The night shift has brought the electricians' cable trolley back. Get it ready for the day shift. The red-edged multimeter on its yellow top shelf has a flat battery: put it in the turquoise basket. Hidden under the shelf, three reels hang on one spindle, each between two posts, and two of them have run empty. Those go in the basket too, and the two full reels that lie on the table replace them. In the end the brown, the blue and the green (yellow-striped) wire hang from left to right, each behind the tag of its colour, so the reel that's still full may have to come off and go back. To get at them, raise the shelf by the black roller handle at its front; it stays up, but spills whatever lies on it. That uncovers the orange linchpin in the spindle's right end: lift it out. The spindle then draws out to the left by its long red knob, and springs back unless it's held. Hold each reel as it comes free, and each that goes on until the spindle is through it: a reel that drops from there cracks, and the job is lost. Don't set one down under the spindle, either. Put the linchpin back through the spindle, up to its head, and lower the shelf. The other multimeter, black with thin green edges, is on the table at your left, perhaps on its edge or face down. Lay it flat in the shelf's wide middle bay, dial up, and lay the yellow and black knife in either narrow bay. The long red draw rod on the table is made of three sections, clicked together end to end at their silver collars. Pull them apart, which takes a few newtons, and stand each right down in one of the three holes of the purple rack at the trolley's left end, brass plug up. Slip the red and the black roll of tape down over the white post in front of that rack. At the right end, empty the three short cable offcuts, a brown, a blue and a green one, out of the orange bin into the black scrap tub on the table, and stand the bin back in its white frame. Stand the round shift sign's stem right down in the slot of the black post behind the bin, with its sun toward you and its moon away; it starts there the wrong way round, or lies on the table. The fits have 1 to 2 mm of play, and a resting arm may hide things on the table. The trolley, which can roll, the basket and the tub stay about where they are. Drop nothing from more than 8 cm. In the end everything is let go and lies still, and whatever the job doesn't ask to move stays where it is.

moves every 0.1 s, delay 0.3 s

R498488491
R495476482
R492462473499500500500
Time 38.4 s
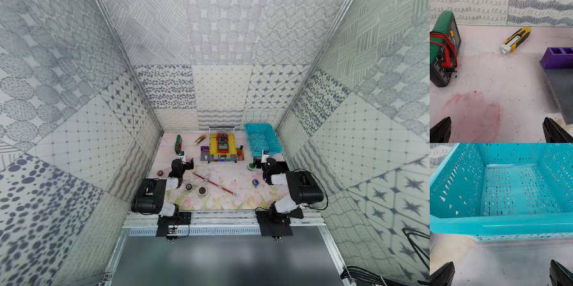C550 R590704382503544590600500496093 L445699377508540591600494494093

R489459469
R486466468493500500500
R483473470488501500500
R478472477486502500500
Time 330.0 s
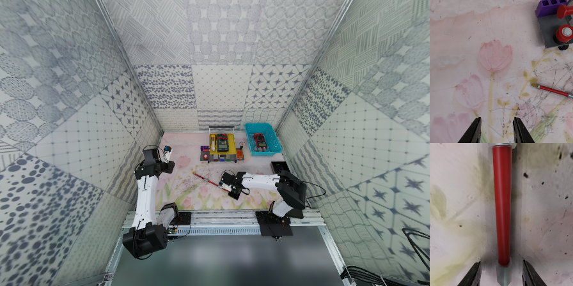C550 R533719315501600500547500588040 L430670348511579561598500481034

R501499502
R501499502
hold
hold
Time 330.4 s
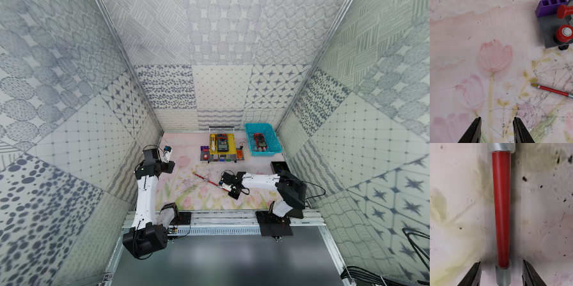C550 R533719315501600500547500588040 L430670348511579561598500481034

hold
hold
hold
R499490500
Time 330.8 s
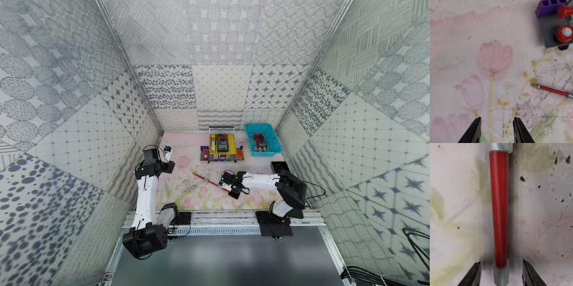C550 R533719316501600500546500589040 L430670348511579561598500481034

R499480499
R498470500
R496461501
R496458501
R500460498
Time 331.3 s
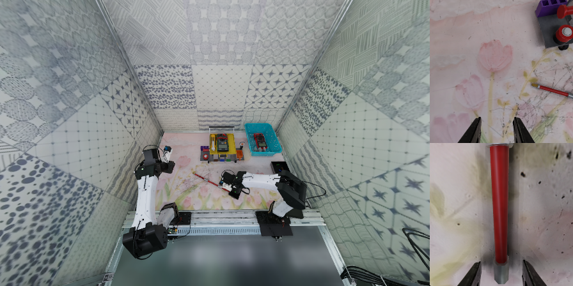C550 R534717315501600499546500589040 L430670348511579561598500481034

R502463497
R503464496
R503473497
R503482497
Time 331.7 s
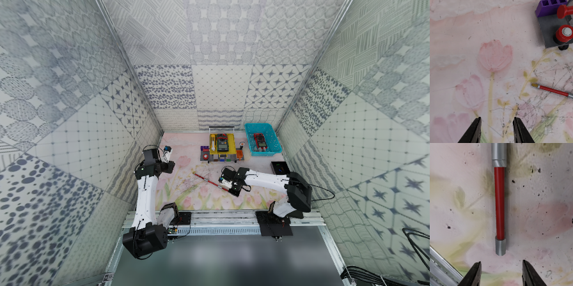C550 R532706317499600501546500589040 L430670348511579561598500481034

R502490497
R500492498
R498492500
R497492500
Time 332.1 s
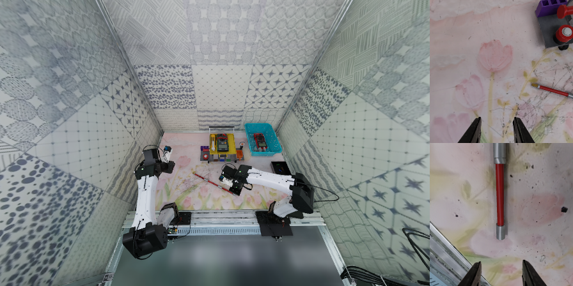C550 R533701316501600500546500589040 L430670348511579561598500481034

R497494500
R498497500
hold
hold
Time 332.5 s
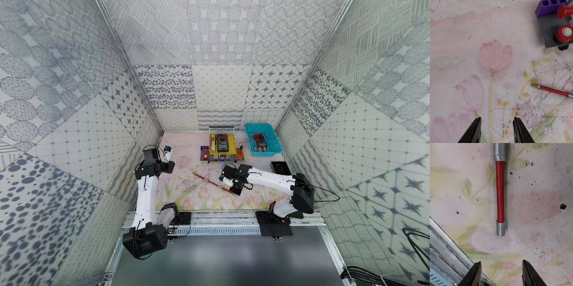C550 R533699316500600500546500589040 L430670348511579561598500481034

hold
R503513499
R507525499
R508536498
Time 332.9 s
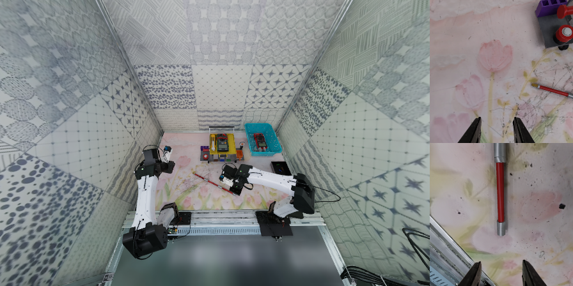C550 R533699316500600500547500588040 L430670348511579561598500481034

R505537500
R500530502
R497527504
R499526503
R501523502
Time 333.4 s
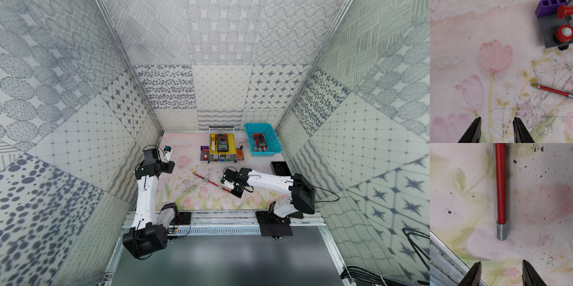C550 R535707314501600500547500588040 L430670348511579561598500481034

R502522501
R502520501
R503520500
R504519499
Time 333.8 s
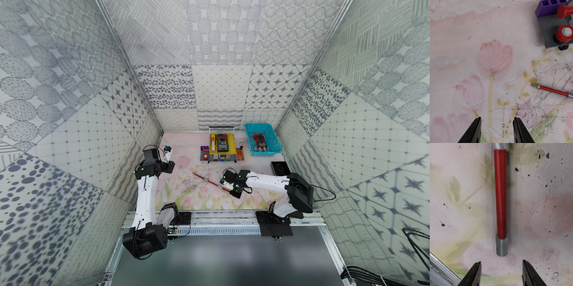C550 R534712315499600501547500588040 L430670348511579561598500481034

R505519499
R505520499498499498500
R506517499498499497500
R506514499498499497500
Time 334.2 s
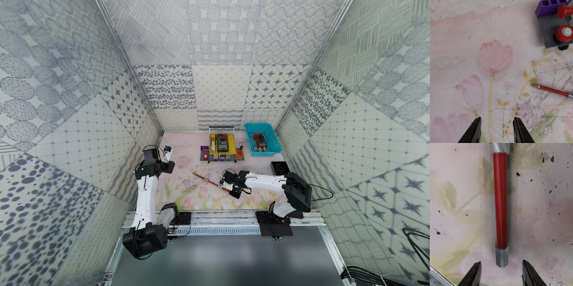C550 R534715315498600501547500588040 L430670348511579561598500481034

R506511499
R506511499
R506511499
R506511499
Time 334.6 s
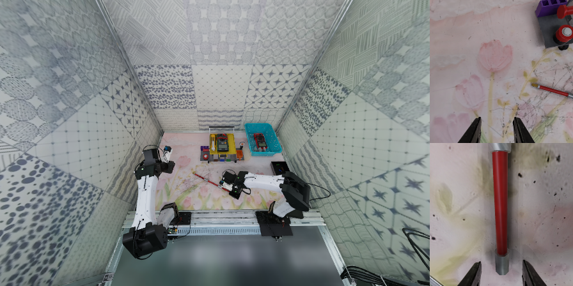C550 R533716315499600501547500588040 L430670348511579561598500481034

R506509499
R504505499
R501502500
hold
hold
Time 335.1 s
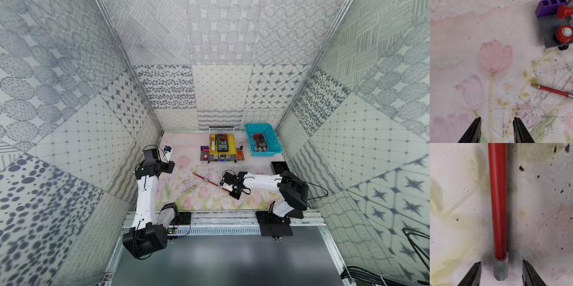C550 R535719315501600500547500589040 L430670348511579561598500481034

hold
hold
R501500499500500500460
R501500499500500500460
R501500500500500500482
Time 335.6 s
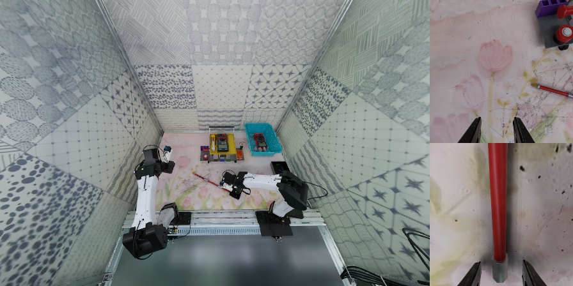C550 R535719315501600500546500589040 L430670348511579561598500481034

R501500500500500500487
R501500499500500500487
R500500500500500500487
R500487499
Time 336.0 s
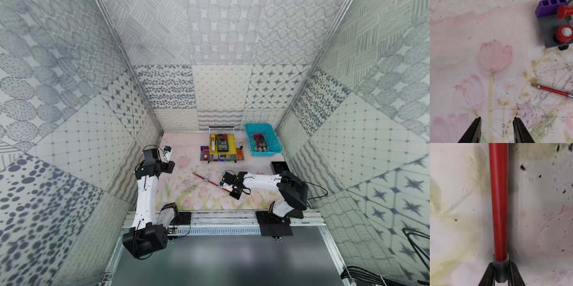C550 R535719315501600500546500589013 L430670348511579561598500481034

R500475498
R494461504503501504490
R488451511506501509490
R472446525513501519490
R459444537520502528490
R446442547525502536490
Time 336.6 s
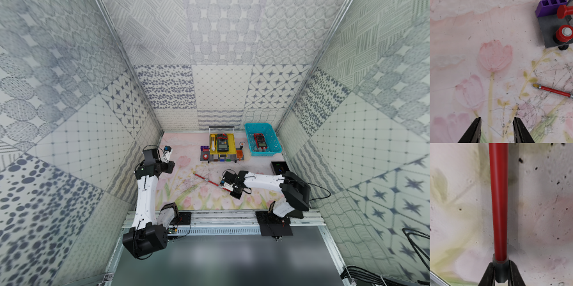C550 R535713315501600500546500589013 L430670348511579561598500481034

R436439554529501541490
R431436559532501544490
R430434559533501545490
R431431559534501546490
